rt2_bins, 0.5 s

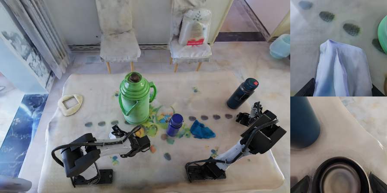R 303 -631 23, 61 -28 -74, -43 -90 -1, 91. L 187 166 45, 56 39 -73, 57 -82 0, 72. Camera -122 46 970, 54 -3 -84, -4 -100 1

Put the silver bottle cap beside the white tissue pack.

0 128 128 131 127 127 128 128 128 127 130 128 127 128 0
